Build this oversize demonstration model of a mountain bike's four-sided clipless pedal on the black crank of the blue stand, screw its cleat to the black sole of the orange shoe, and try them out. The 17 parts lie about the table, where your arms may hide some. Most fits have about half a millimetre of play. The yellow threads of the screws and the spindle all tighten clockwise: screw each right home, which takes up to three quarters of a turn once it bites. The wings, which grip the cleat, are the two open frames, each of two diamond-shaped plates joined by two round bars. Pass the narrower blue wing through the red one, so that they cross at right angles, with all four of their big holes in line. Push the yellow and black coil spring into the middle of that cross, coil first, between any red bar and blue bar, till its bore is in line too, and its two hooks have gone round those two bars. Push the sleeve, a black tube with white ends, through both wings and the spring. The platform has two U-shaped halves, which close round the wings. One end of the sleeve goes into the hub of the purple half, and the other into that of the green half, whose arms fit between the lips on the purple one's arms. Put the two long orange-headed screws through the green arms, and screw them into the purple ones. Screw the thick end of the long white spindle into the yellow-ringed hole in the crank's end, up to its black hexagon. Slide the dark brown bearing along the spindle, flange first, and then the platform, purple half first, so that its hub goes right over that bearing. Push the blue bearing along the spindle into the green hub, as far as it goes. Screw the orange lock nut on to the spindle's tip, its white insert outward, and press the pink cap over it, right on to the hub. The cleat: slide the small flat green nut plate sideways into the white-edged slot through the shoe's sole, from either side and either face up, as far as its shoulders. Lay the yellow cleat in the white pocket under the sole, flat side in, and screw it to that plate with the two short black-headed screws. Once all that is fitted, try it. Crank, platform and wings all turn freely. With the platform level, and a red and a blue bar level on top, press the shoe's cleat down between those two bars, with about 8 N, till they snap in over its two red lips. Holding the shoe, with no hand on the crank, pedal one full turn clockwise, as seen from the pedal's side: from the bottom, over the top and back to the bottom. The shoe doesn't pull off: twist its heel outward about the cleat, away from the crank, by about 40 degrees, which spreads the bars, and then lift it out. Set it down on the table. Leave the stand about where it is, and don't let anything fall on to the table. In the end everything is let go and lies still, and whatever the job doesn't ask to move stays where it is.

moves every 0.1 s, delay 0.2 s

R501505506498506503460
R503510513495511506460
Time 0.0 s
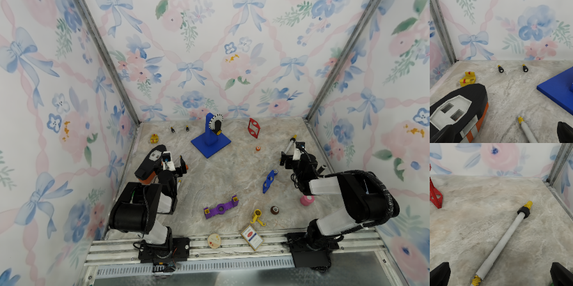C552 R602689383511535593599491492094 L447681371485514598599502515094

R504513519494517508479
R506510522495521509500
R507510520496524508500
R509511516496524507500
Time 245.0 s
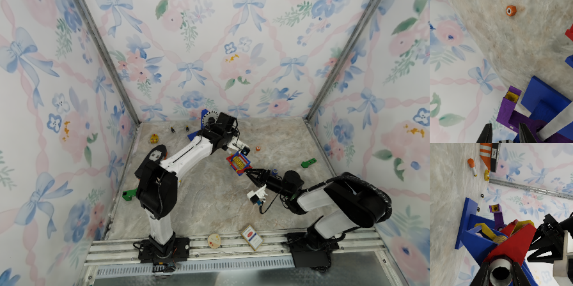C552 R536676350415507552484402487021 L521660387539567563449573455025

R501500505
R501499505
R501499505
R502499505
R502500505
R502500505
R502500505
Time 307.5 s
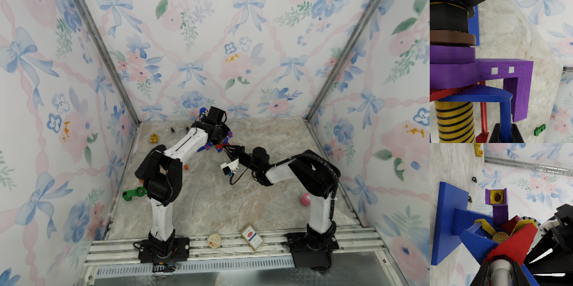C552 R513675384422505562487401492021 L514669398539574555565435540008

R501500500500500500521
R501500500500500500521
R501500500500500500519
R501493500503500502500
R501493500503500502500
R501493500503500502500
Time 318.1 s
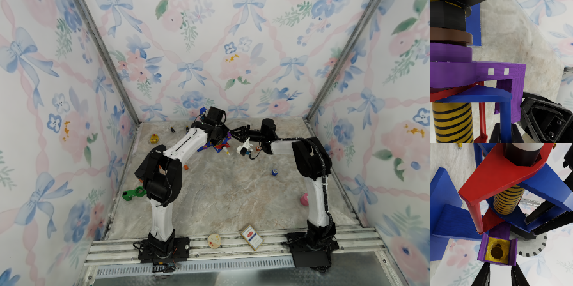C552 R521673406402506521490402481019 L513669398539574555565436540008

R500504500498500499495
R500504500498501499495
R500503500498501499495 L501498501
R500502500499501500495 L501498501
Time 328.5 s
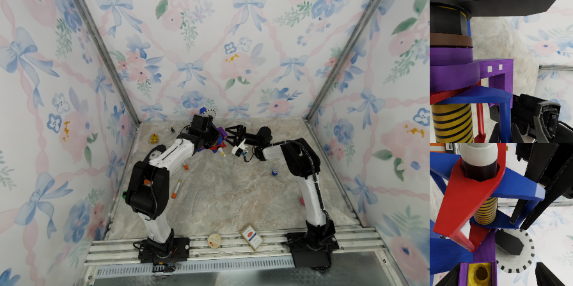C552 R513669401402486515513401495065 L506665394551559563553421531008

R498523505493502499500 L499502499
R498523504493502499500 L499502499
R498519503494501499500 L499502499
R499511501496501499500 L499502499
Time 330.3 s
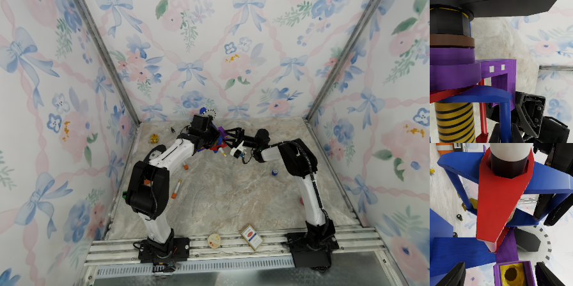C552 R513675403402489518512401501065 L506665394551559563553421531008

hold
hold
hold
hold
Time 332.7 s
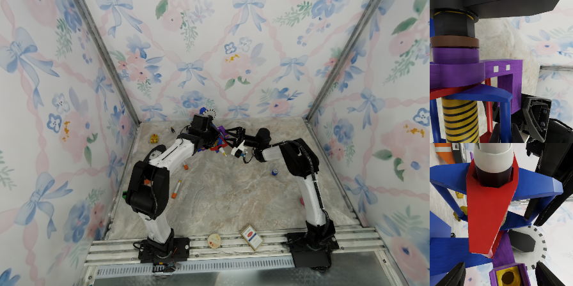C552 R513673402402489517512401500064 L506665394551559562553421532008

R500500500500500500495
R500500500500500500495
R500500500500500500495
R500500500500500500495
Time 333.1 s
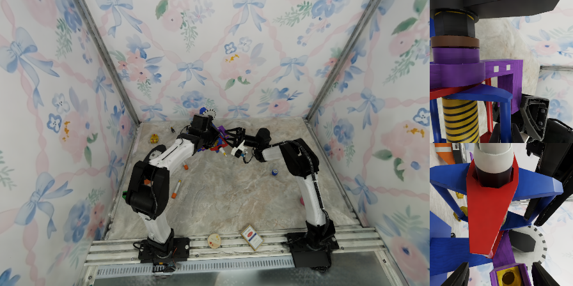C552 R513673402402489517512401501057 L506665394551559562553421532008

R500500500500500500495
R500500500500500500495
R500500500500500500495
R500500500500500500495
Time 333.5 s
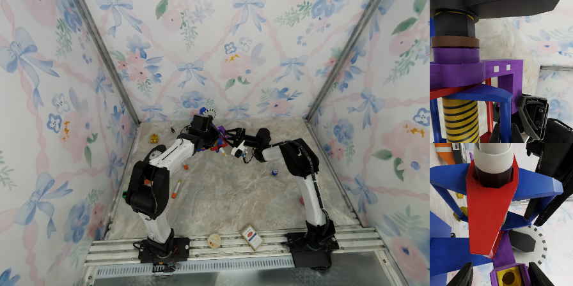C552 R513673402402489517512401501050 L506665394551560562553421532008

R500500500500500500495
R500500500500500500495
R500500500500500500495
R500500500500500500495
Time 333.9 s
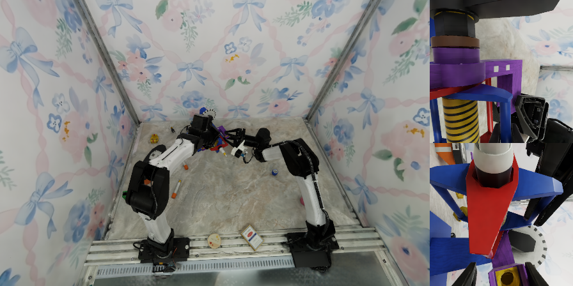C552 R513673402402489517512401501043 L506665394551560562553421532008

R500500500500500500495
R500500500500500500495
R500500500500500500495
R500500500500500500495
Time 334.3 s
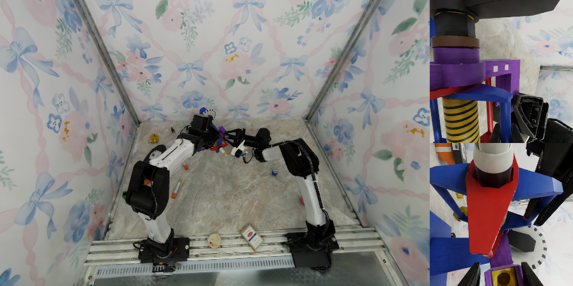C552 R513673402402489517512401501036 L506665394551560562553421532008

R500500500500500500495
R500500500500500500495
R500500500500500500495
R500500500500500500495
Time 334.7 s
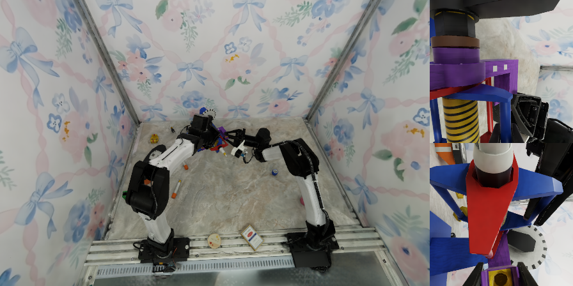C552 R513673402402489517512401501030 L506665394551560562553422532008

R500500500500500500495
R500500500500500500508
hold
hold
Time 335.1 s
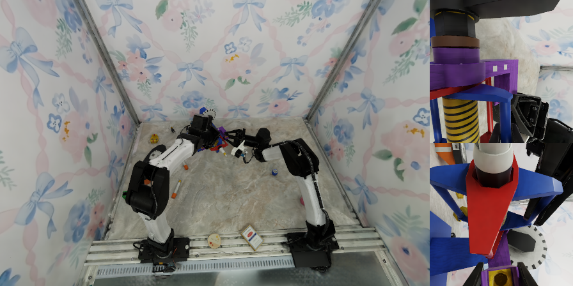C552 R513673402402489517512401501030 L506665394551560562553422532008

hold
L500499500501500500514
L500499500501500500505
L503497500
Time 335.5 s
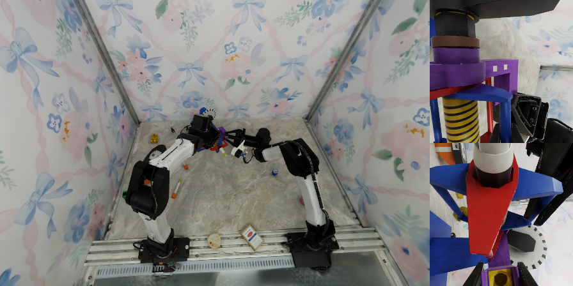C552 R514673402402489517512401501030 L505666394550560562553422532010

R497499499 L513487500505504496500
R497498499 L519478501508506494500
R497498499 L519473504509506493500
R497498499 L517474504509505493500
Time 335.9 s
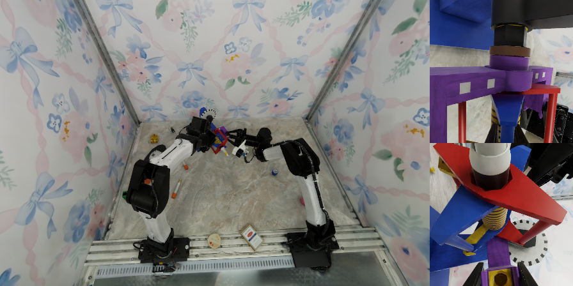C552 R515674403402489518511401501030 L500672393543568559556428542013

R497498499 L517474504509505493500
R497498499 L516475505509505494500
R497498499 L515475504509505494500
R497498499 L514476504508504494500
R496498499 L513477504508504494500
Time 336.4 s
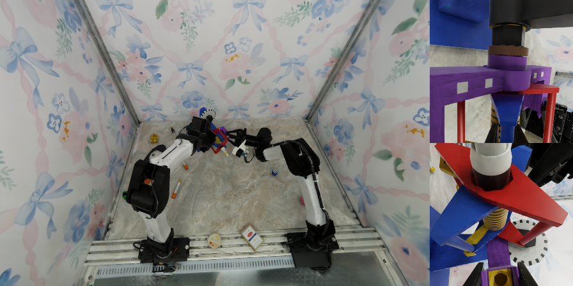C552 R515674403402489518511401501030 L501672393543567560556428541013

R496498499 L506487503505502497500
L490498506501497501500
R502500502 L485503505499494503500
R502500502 L485504505498494504500
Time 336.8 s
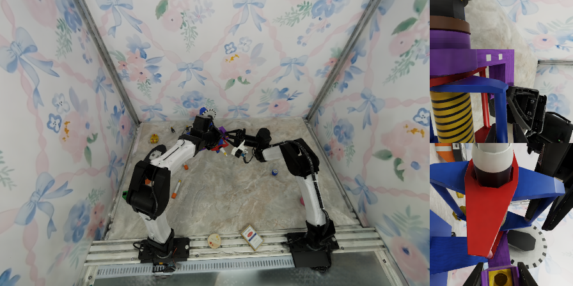C552 R514673402402489518512401501030 L509665393554558561553420529013

R502500502 L487504503498495503500
R502500502 L490505501498497503500
R502500502 L494506499498498502500
R502500502 L497506499498499502500
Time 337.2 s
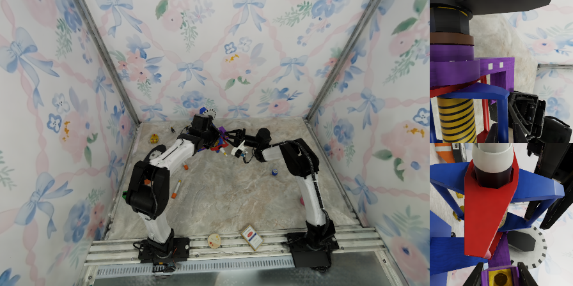C552 R514673402402489518512401501030 L506665394552558563552420530013

R502500502 L499505498
R502500502 L500504498
R502500502 L500504498
R502500502 L500504499
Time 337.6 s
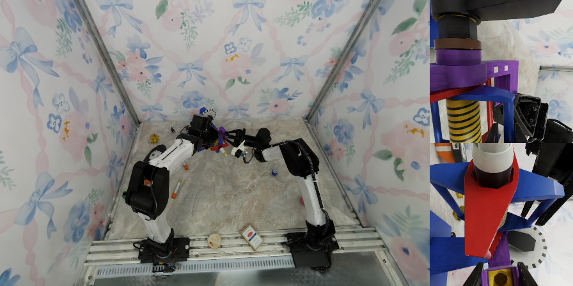C552 R514673402402489518512401501030 L505665394551559563553421532013

L500504499
L500504499
L500503499
L500503499
L500503499
L500503499
L500503499
R501501501 L500502499498500503500
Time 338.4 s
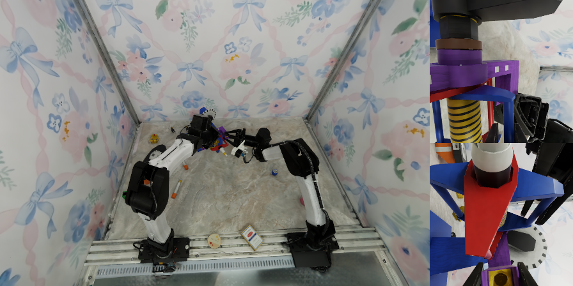C552 R514673402402489517512401501030 L505665394550559563553421532013

R503502502 L500500499497500506500
R504503502 L499501499496500508500
R505504503 L498503500496500509500
R506505503 L500507500495501510500
R507505504 L500510499494501510500
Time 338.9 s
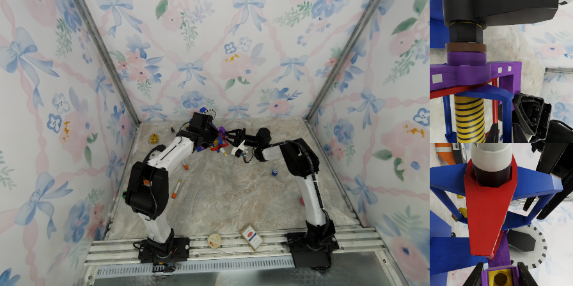C552 R514673402402489517511401501030 L503664394546564562557425535013

R508505504 L500511500494501511500
R509506505 L499511499494501511500
R509505505 L498512499496501508500
R509505505 L498512499497501504500
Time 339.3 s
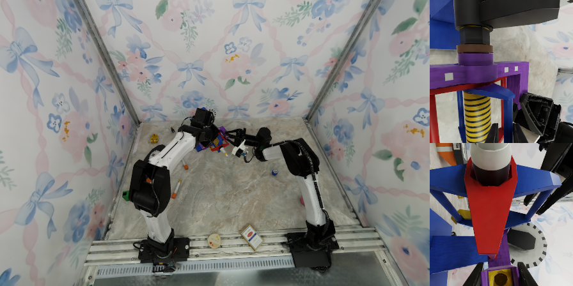C552 R514674403402489517511401501030 L503664393539572558564433539013

R509505505 L498513500
R509504505 L500512502
R510504505 L501512502
R510504505 L501513501
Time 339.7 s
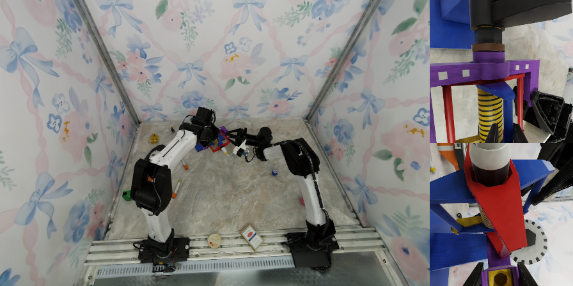C552 R516674404402489516511401501030 L502665392536575555567438541013

R510504505 L501513502
R510503505 L502512503
R508503504 L503507505
R507503503 L503503506503500498500
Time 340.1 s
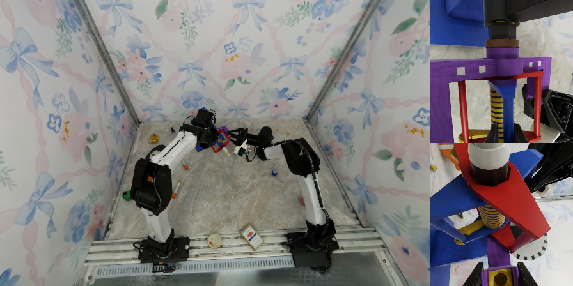C552 R517674404402489516511401502030 L501669391535577553568440542013

R506503503 L503501507503500498500
R506503503 L503502506503500498500
R506503503 L503502506502501498500
R506503502 L502502505
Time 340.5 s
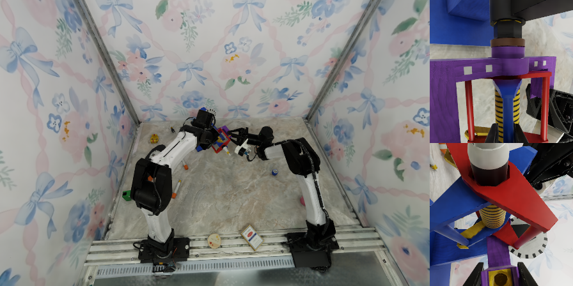C552 R518674405402490516511401502030 L501669391535577553568440542013

R505502502 L502501504
R503502501 L502502503
R501501501 L501504501
L500504500
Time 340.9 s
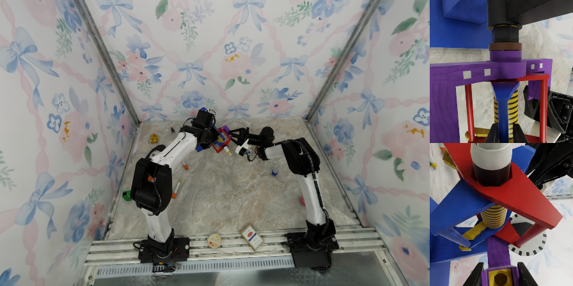C552 R519675405402489517512401501030 L502669392536575555568438540013

L500502499
hold
hold
hold
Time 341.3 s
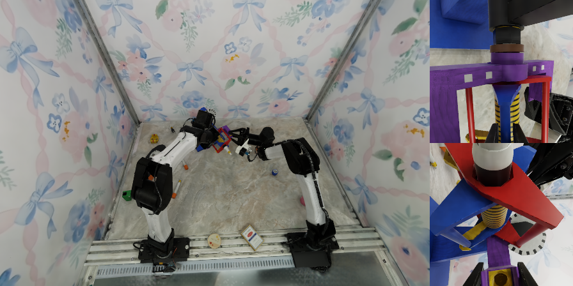C552 R519675405402488517512401500030 L502670392536575555568438540013

R500501500499500499526 L499501499500500500517
R500501500499500499526 L499501499500499500517
R500503499498500499515 L499501499500499500510
R498504498
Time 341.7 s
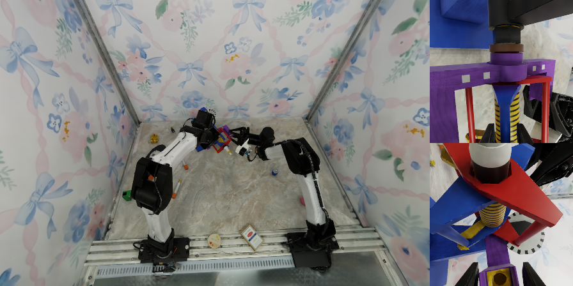C552 R519674406402488518512401499048 L502670392537575555568438540024

R498504497 L500497501
R498504497498498498500 L501497501
R503505496 L498492497
R509504494 L495488493
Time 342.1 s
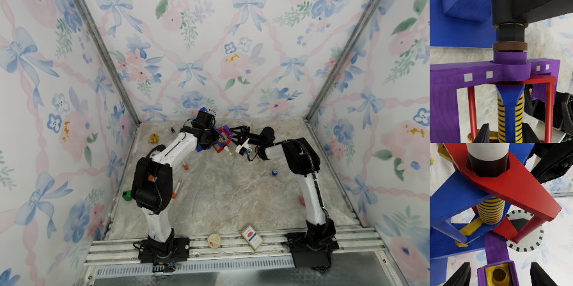C552 R520674406403488519512401499055 L502671392536576554568439540029

R517504492 L490481488
R523503491 L486474483500499500500
R527498490 L474473479500496502524
R528493488503498501500 L464477477499493505524
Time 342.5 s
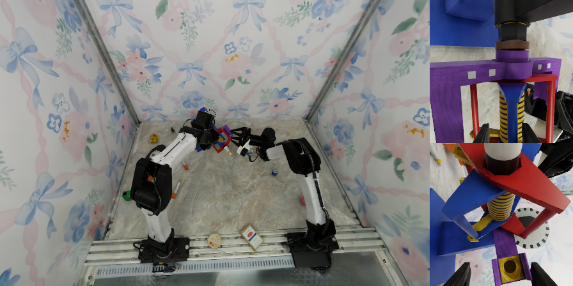C552 R523678406402490519511401503055 L501670391536576554568439541029

R523490487503497501500 L463486477498493506513
R523489487503497501500 L458497479497490508500
R523489487503497501500 L456505480496489510500
R524490486503497501500 L454509481495488511500
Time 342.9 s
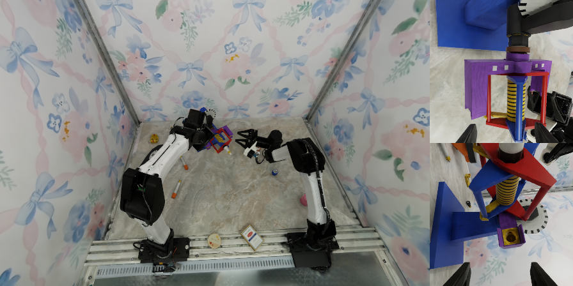C552 R532680405403491521510401503055 L492663386532576556566440544053

R525492486503497500500 L453508481496487511500
R525492486502496500500 L452507480496486511500
R524492486502496500500 L453507479496486511500
R516491488502496500500 L453506478496486511500
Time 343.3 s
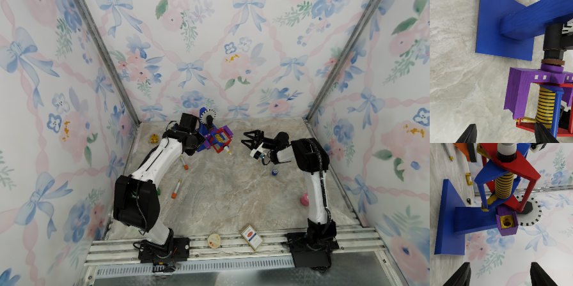C552 R540680404403490521511401503055 L480667380519582555566448555053

R507492489502497500500 L453507477496486511500
R500492491501497500500 L454508475496486511500
R498493492501497500500 L455507474496486511500
R498492493 L455507472496486512500
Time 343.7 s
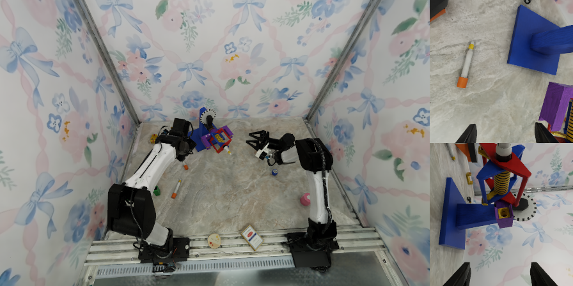C552 R545680403403490520511401501055 L467670374504585553563457564053

R498492493 L456506472496486512500
R498493495 L456506469495486512500
R499496497 L456506468495485512500
L458507467495486512500
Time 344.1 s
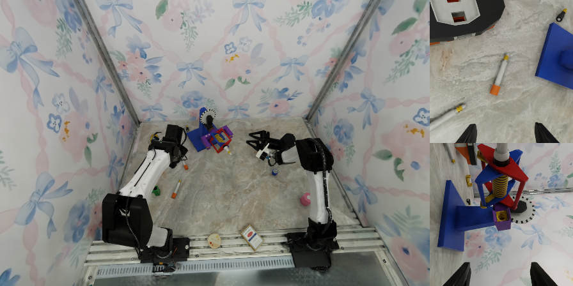C552 R545679402402489518511401501055 L455674367490587549559465573053

L458507465494486513500
L459506464494486513500
L460505463494486513500
L461506461493486513500
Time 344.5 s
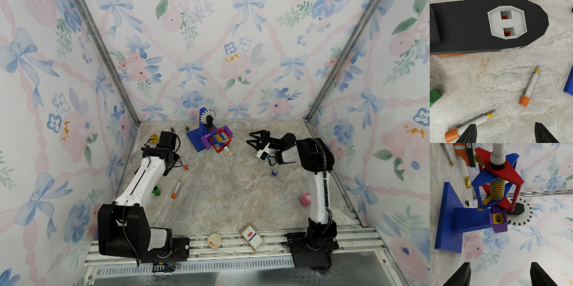C552 R545678401402489517511401500055 L444677358476588542552475582053

L462505460493487513500
L464505461493487513500
L473502469494490511500
L477500472495492510500
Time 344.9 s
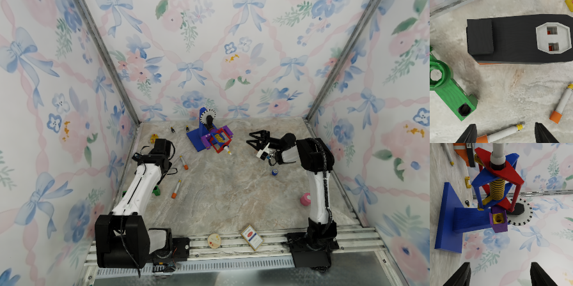C552 R545678401402489517511401500055 L434680348464587534544484588053

L480500475495492509500
L480500474495492508500
L482499476496493508500
L484499478496494507500
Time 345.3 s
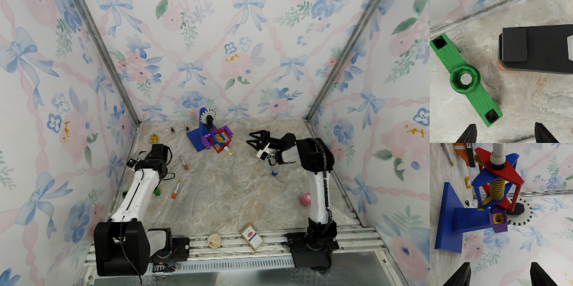C552 R545678401402489517511401500055 L429681342456585528539490592053

L486499480496495507500
L487498482496495506500
L488499482496495506500
L488499482496495506500
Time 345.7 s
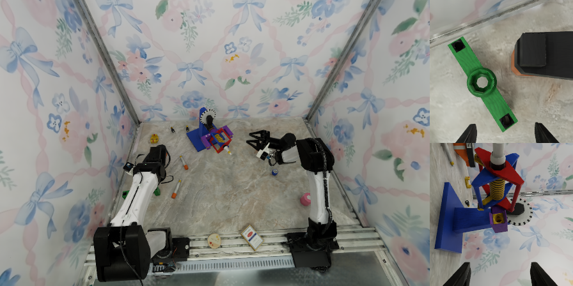C552 R545678401402489517511401500055 L426682338452584524535493593053

L489498483497496506500
L491497485497496505500
L492497488497497504500
L493497490497497504500
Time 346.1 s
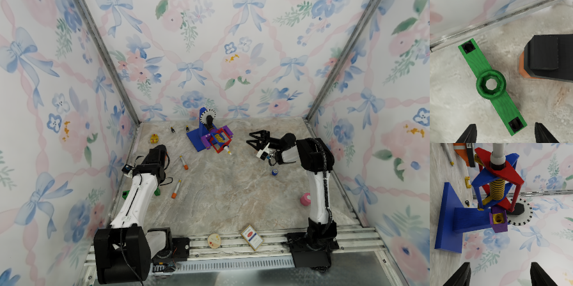C552 R545678401402489517511401500055 L424682336450584522533496594053

L494497490497497504500
L495497490497498504500
L495497491498498503500
L496497492498498503500
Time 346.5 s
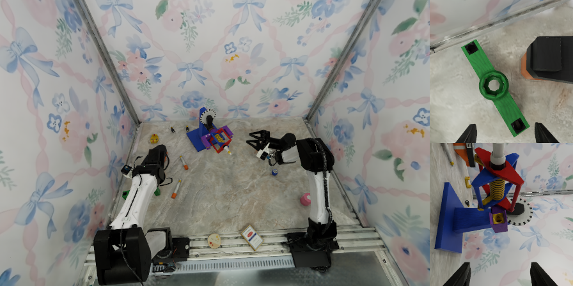C552 R545678401402489517511401500055 L424682335449583521533496594053

L497498495
L498499497
hold
hold
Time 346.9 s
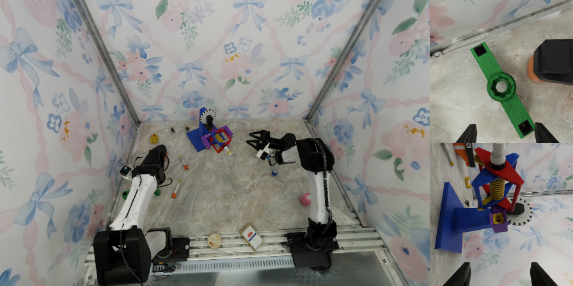C552 R545678401402489517511401500055 L423682333446582518531499595053

hold
hold
L494509504
L487519506501502499500
L488518506
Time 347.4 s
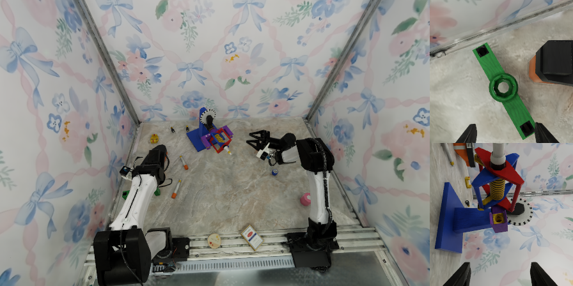C552 R545678401402489517511401501055 L422682333446582518530499595053

L490517509501504499500
L493515514502505499500
L493517513501504498500
L493518512500504498500
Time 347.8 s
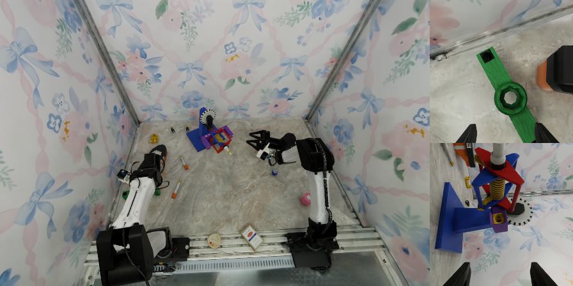C552 R545678401402489517511401501055 L418686332444581517529500596053

L495515513501504498500
L496513512502504498500
L497512510502504498500
L497511509501503498500
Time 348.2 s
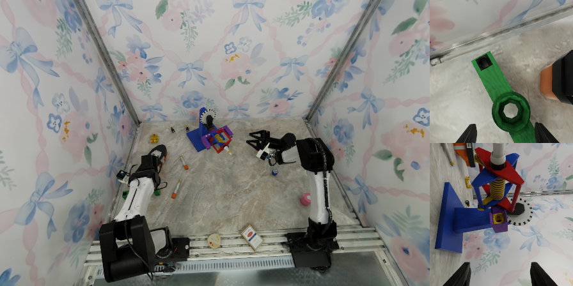C552 R545678401402489517511401501055 L415691333444581517529500596053

L497511509501503498500
L497512509501503498500
L498511508501503498500
L500508507501503497500
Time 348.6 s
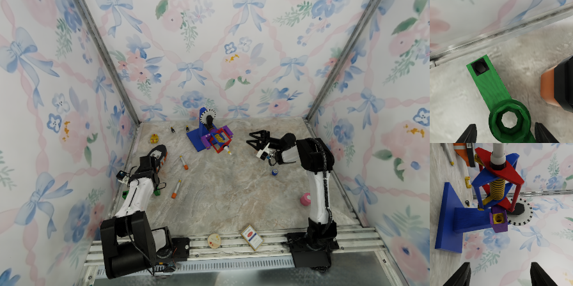C552 R545678401402489517511401500055 L413693334444581518530500596053

L501505507501503497500
L502504506501503497500
L502504505500503498500
L502504505500503498500
